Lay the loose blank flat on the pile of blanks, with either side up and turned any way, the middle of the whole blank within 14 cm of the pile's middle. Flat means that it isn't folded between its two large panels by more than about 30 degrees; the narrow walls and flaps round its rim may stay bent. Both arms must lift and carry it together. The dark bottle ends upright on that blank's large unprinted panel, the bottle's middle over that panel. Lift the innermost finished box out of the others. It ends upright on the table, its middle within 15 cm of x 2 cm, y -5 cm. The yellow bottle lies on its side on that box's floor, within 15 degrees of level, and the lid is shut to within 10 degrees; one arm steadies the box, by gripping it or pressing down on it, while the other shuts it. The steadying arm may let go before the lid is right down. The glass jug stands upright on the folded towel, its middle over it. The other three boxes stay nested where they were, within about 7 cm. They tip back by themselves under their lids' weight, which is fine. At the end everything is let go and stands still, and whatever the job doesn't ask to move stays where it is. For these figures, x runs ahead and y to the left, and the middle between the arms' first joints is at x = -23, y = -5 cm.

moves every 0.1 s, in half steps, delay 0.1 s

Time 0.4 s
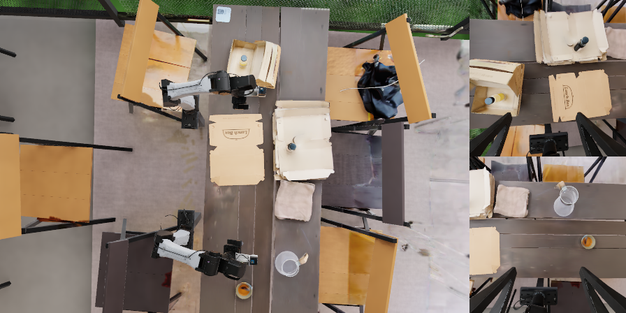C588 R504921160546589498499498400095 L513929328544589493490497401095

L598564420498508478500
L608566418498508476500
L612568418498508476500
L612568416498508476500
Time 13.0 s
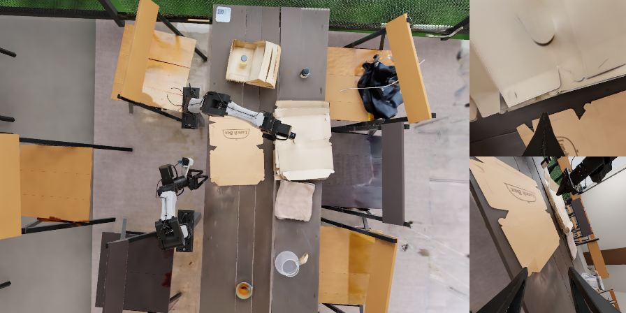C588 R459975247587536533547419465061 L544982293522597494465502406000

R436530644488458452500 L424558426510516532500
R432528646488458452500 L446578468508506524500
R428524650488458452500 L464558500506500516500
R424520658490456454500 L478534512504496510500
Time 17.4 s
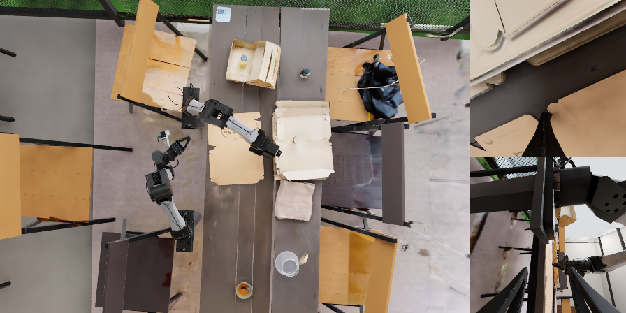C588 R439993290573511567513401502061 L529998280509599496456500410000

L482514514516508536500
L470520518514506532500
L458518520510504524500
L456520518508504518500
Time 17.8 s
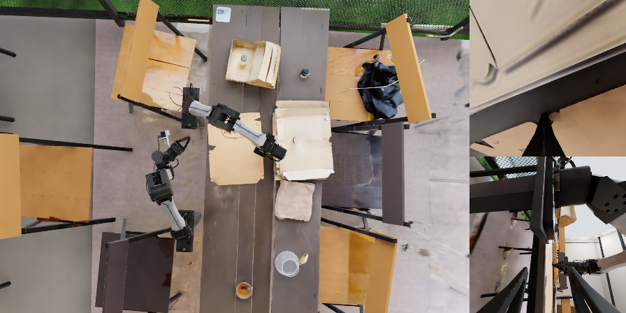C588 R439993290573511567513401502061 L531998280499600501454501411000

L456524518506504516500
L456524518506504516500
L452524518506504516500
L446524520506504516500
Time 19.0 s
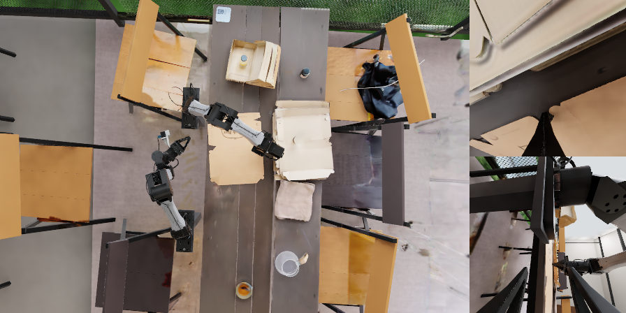C588 R439993290573511567513401502061 L529998281500600501454501411000

L492498500498502500500
L490494502498504498500
L488492502496504498500
L484488504496502496500
L480486504494502494500
L478484504494502492500
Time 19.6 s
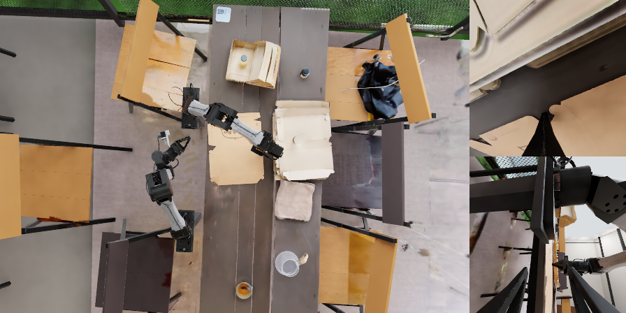C588 R439993290573511567513401502061 L527998282500600501454501411000

L482484500494502492500
L484486498494502492500
L486488498494502494500
L482490500496502494500
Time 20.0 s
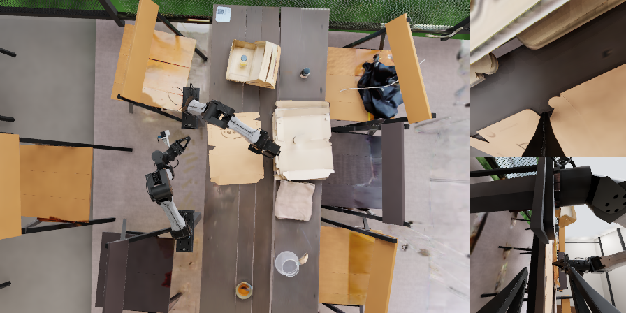C588 R439993290573511567513401502061 L525998283502600500454501411000

L482492500
L484498500
L486504498
L488506498
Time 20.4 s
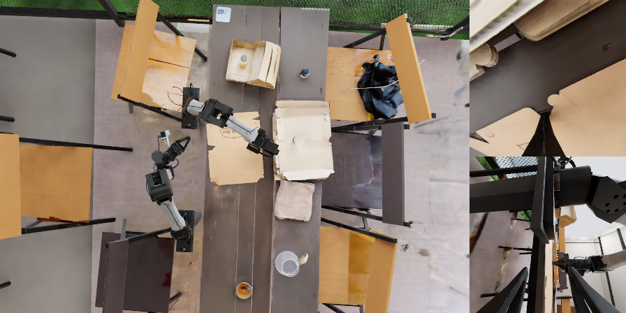C588 R439993290573511567513401502061 L524998283504600498454501411000

L486510498
L486514500
L486516500
L486520500
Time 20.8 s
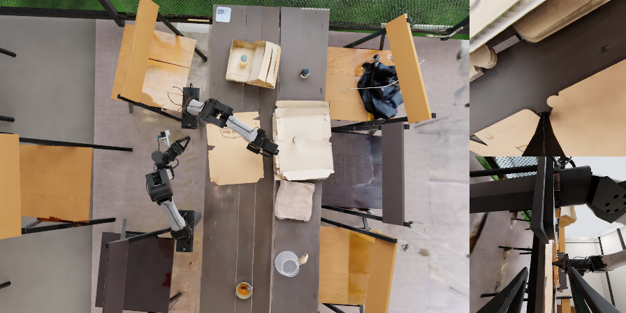C588 R439993290573511567513401502061 L524998283505600498454501411000

L486524500
L478524502
L470524504
L470524504
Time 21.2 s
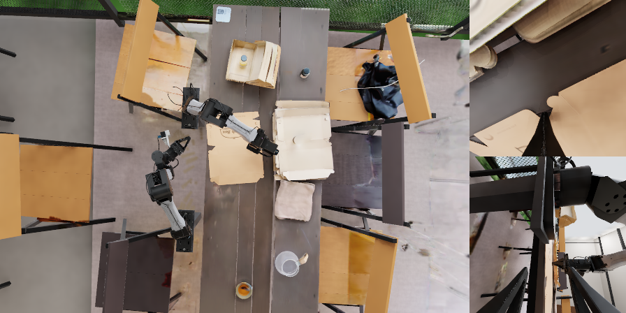C588 R439993290573511567513401502061 L524998283506600497454500411000

L466524502
L460524504502502508500
L456524506502502508500
L452524506502502510500
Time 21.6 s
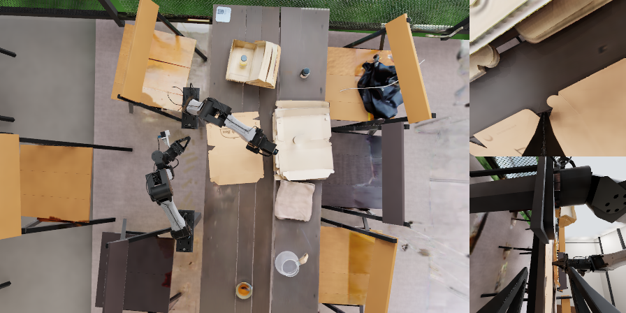C588 R439993290573511567513401502061 L524998283509600496454501411000

L446526506504502512500
L442526508504502514500
L436526508504502516500
L430526510504502518500
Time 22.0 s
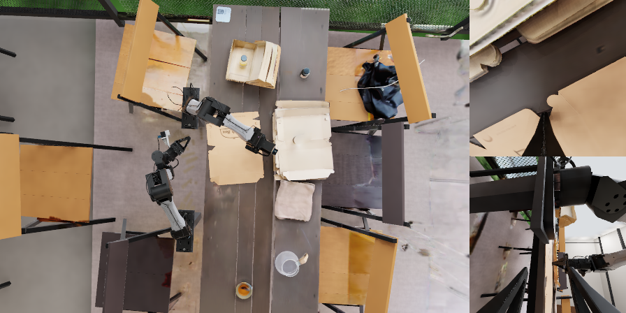C588 R439993290573511567513401502061 L524998283512599496454502411000

L428526510506502520500
L430526510506502520500
L434526510506502520500
L436526510506502522500
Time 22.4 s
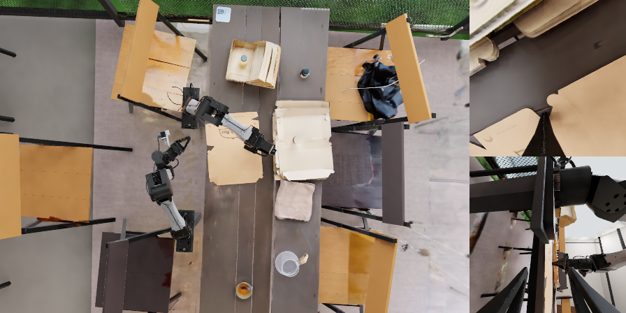C588 R439993290573511567513401502061 L523998283514599495454502411000

L438526510506502522500
L440526510506502522500
L440526510506502522500
L440526510506502522500
L440526510506502522500
L426526512506502522500
L410524514506502522500
L396522516506502522500
L390522518506502522500
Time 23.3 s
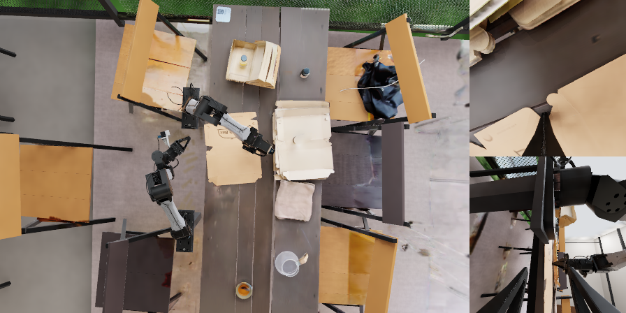C588 R439993290573511567513401502061 L520998283514599495454502411000

L410524518504502522500
L428524516504500520500
L444498514504500520500
L446472514506500520500
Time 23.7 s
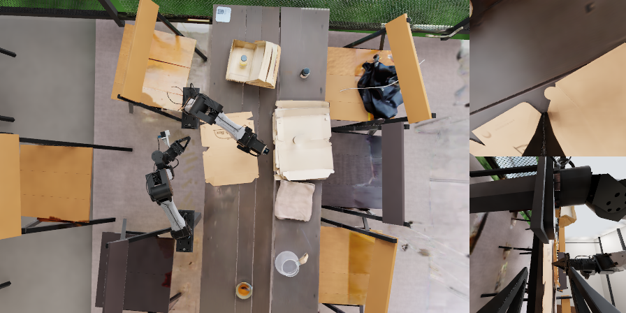C588 R439993290573511567513401502061 L514998283513599495454502411000

L450440514506502520500
L468406506502502512500
L488396496
L490404496
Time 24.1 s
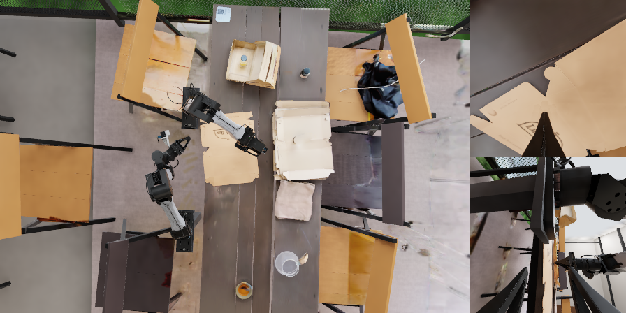C588 R439993290573511567513401502061 L510990285505600499454501411000

L482442502
L478472504500502506500
L482486504
L488486498
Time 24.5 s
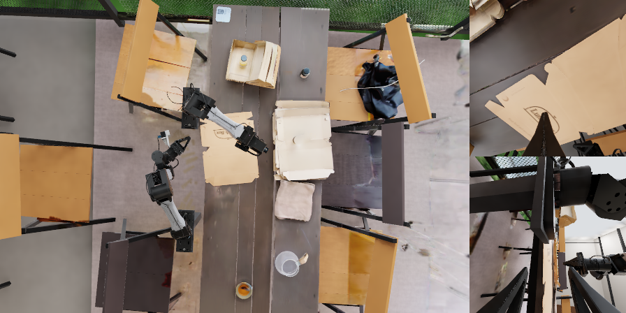C588 R439993290573511567513401502061 L510982285504600499454501411000

L492486496
L496486494
L498488496
L500496496
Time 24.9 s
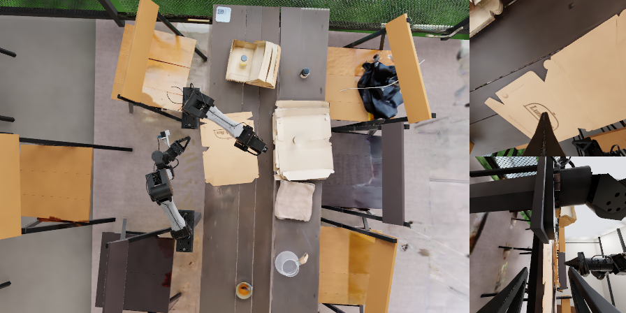C588 R439993290573511567513401502061 L509981285504600498454500411000

hold
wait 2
R520500484500496500500
R540498468500490498500
R560500490500488498500
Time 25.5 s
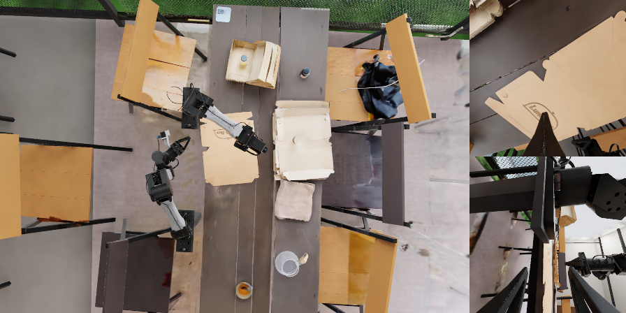C588 R439994289572512568513401503061 L509980285504600498453500412000

R572494524504490500500
R546484540508492502500
R536496536506490500500
R534508528502490498500
